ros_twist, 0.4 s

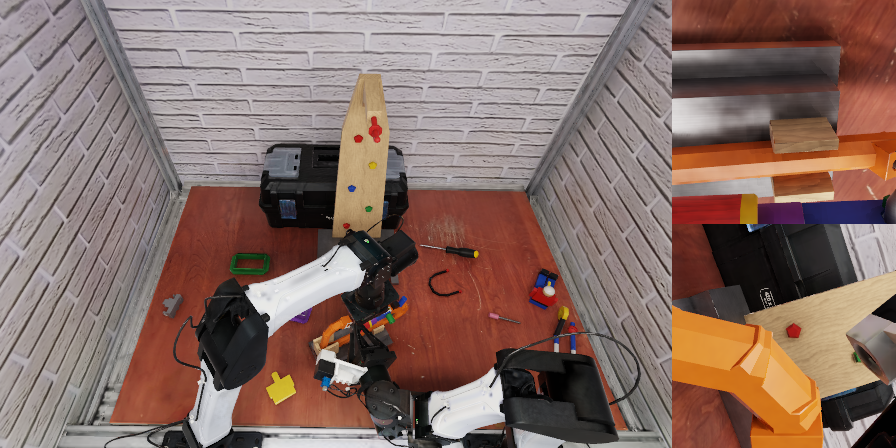R 198 12 141, 95 29 -9, 19 -33 92, 23. L 247 -20 128, 6 -12 -99, 46 -88 13, 0. Camera -116 65 887, 63 -1 -78, 1 -100 1

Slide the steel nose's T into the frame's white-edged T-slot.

right_twist: {linear: {x: -0.005, y: 0.002, z: 0.002}, angular: {x: 0.00, y: 0.00, z: 0.00}}
right_gripper: {position: 0.017}
left_twist: {linear: {x: 0.000, y: 0.000, z: 0.000}, angular: {x: 0.00, y: 0.00, z: 0.00}}
left_gripper: {position: 0.000}
